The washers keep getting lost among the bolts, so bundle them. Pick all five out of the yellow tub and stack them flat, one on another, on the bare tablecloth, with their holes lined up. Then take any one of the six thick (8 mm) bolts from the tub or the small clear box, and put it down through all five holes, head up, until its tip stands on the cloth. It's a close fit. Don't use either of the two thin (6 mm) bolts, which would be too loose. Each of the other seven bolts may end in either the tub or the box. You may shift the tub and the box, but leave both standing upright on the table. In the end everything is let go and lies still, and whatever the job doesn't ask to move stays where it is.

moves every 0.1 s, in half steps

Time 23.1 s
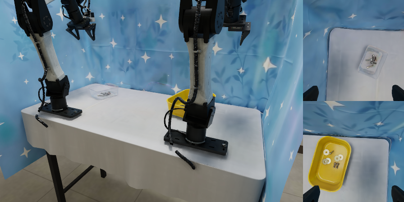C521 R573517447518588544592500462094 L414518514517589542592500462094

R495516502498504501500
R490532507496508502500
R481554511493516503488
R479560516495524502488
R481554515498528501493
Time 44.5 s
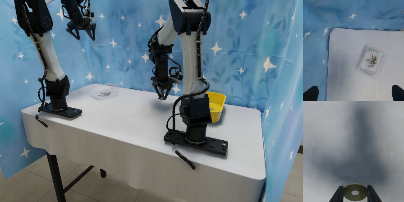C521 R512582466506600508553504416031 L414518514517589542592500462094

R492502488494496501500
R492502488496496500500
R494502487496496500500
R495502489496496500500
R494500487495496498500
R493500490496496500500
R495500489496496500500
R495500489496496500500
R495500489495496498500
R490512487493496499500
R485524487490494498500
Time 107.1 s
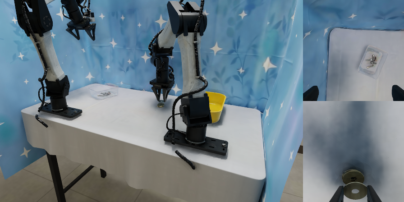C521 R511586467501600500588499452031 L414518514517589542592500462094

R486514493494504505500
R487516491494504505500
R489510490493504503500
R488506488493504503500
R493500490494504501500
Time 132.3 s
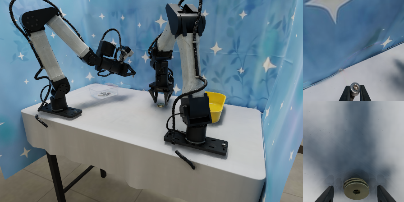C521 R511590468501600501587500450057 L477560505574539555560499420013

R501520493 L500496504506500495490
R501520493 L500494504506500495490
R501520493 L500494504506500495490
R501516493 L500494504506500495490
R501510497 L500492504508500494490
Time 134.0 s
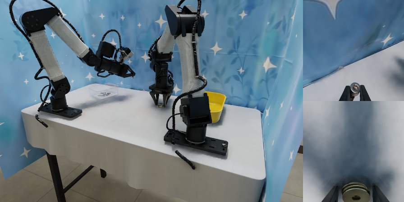C521 R511592467500600500587500450044 L476561504574540554559499420013

R502502499500500500494 L505484506507500492490
R502500499500500500494 L503484507507498492490
R504502498499500498494 L503484507507498492490
R504500498499500498494 L503484507507500492490
R503500497497500499494 L503482507507498492490
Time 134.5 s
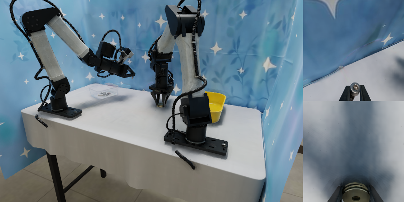C521 R511592467500600500587500450033 L476562504574540554559499420013

R503502497497500499494 L503482507507498492490
R503502497497500499494 L505482506507500492490
R503500497497500499495 L503482507507498492490
R503500497497500499495 L503482507507498492490
R501500497497500499515 L503482507507498492490
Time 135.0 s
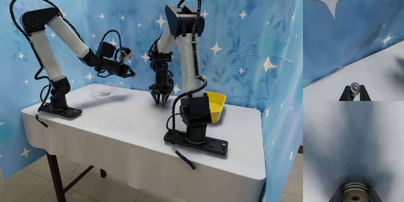C521 R510592468500600500587500450034 L476562504574540554559499420013

R501500497498500501515 L503484507507498492490
R505502496497500499510 L503484507507498492490
R509502491 L503484507506498493490
R509502491 L502484505506498493490
R509502491 L502486505506500493490
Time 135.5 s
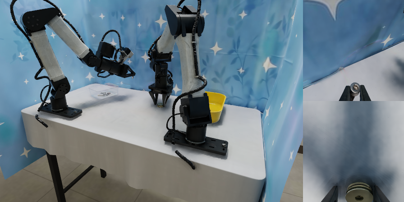C521 R510592468499600501587502450046 L476561505574539555559499420013

R509502491497456497500 L502486505506500493490
R509502491496410495500 L502486505506500493490
R509502491498372495500 L504486505504500494490
R510502493498354496500 L503486503504500494490
R509502496500342496500 L503486503505500496490
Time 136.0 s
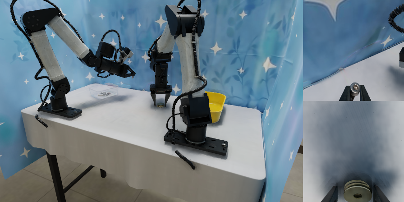C521 R510592466499600498600501504046 L476561505574538555559500420013

R509502500500338496500 L503488503505500496490
R508502507504334498500 L504488505505500496490
R503502516507332501500 L502488505504498494490
R503502521508376503495 L502488505504498494490
R500502520508422503495 L502486505504498494490
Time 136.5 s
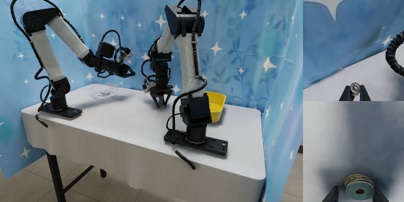C521 R511592465502600496562502579043 L476561505574538555559500420013

R499502518508458503494 L502486505504498494490
R499502513505478502494 L502486505504498494490
R499502512505486502494 L502486505504498494490
R500502509503492503494 L502486505504498494490
R501502506503494501494 L502488505
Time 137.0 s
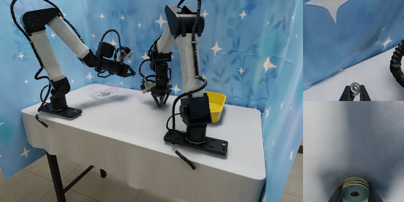C521 R511592466502600499552500586033 L477560505575537555560500420013

R500502504501496502494 L502492504
R499502503501496502494
R501502502501496502495
R501502502501496502495
R501502502501496502515
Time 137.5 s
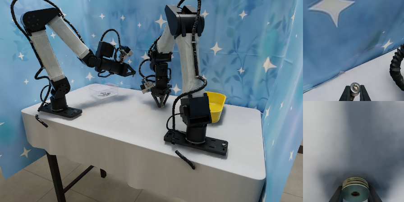C521 R511592466501600499551500586034 L477559505575535556560500420013

R501502502501496502515
R502502504501496502510
R502502504
R502502504
R502502504
R502502504
R502502504
R502502504
R502502504
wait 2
R502502504
R500502504
hold
R502502504
R502502504
R502502504
R502502504
R502492504500498500511
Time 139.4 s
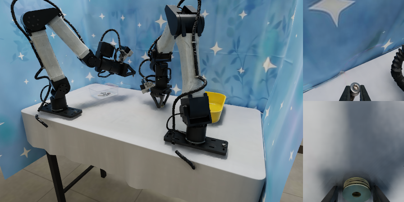C521 R511592466501600498551501586048 L477559505575535556560500420013

R502482504500498500511
R502468505502498499510
R502454505
R502434510502502499500
R504416514502506499500
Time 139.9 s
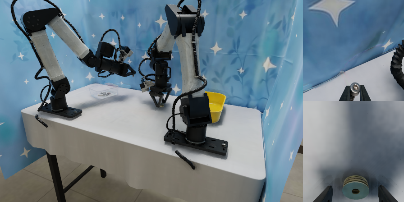C521 R510590467500600498550501586060 L477559505575535556560500420013

R504418514502520499500
R506428508501534497500
R508440503499548498500
R508444507499554498500
R508446512499558498500
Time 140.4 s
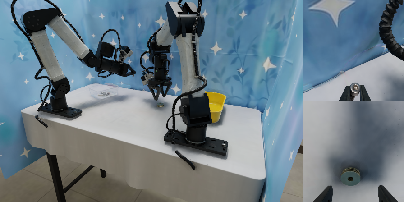C521 R509582471500600499566500575060 L477559505575535556560500420013

R507450515498558496500
R510458513497560497500
R513466509494562496500
R515472509492562497500
R516472510492562497500
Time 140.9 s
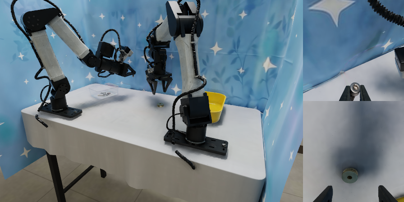C521 R509578474500600500584500554060 L477559505575535556560500420013

R516472517491562495500
R515472519489562496500
R516476521485562496500
R517478519483560497500
R518480516481560498500
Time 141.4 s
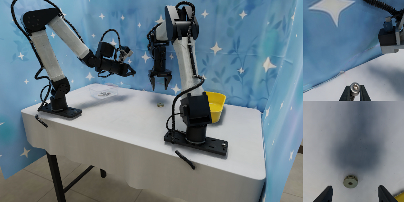C521 R509576482501600496598500520060 L477559505575535556560500420013

R517480514481560498500
R517480512481560498500
R516482510479558498500
R514482498482542499500
R513482485486528498500
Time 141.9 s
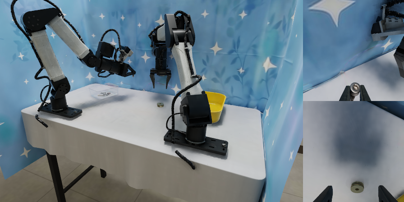C521 R510577488499599490600501491060 L477559505575535556560500420013

R512480477488518499500
R509480481490512498500
R509480485493508499500 L508504483498506501490
R509480487493508499500 L516506467496510500490
R508480490495506498500 L528512441490516498490
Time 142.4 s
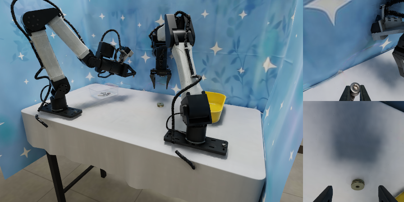C521 R511577487499599488599500488060 L478560503576536554558499419013

R508480490495506498500 L538514424488522497490
R508480490496506500500 L541514416487522495490
R508480490496506500500 L541512416486522493490
R508480490496506500500 L541512416486522493490
R508480490495506498500 L540510418486522493490
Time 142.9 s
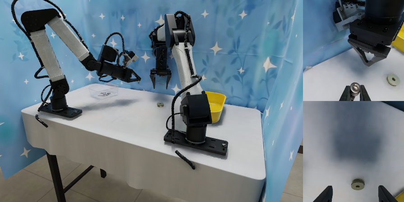C521 R511577487499599487599500488060 L486564486584539538545491411013

R508480490495506498500 L543510421485522491490
R509482491496506500500 L546512422485522491490
R507486492496506500500 L546516433487520491490
R507486492497506499500 L550514445489518490490
R508486494 L548508461493514490490
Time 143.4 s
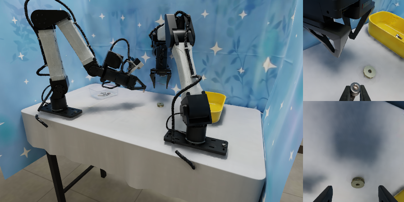C521 R511576486498599487599500487060 L493572474587542525535484408013

R508486494 L552502470497512488490
R508486494 L558494478500510485490
R508486494 L563488484503510483490
R508486494 L552478489503508483490
R508486494 L548478489503506483490
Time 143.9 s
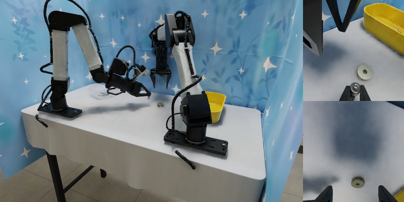C521 R511576486498599486599500486060 L499578471588542522532482407013

R508486494 L546478490502506486490
R505488498 L546486490503508488490
R504490498 L538484492501506488490
R500492500 L533484491501506488490
R500492500 L533484491502506490490
